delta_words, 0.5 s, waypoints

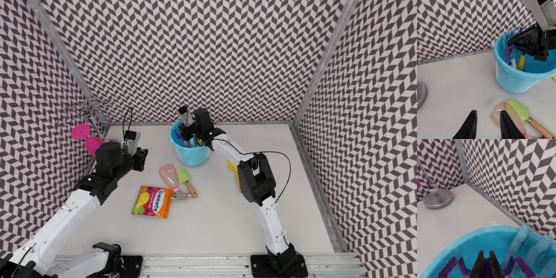R -144 678 646, -72 39 57, 63 2 78, 8. L -270 622 462, 24 46 86, 96 0 -27, 28. Camera 881, -1 77 64, 100 1 0

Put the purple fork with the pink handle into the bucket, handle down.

R left 4 away 6 tipaway 3 ccw 1 tipleft 1 close 8 L right 0 tipaway 0 open 1
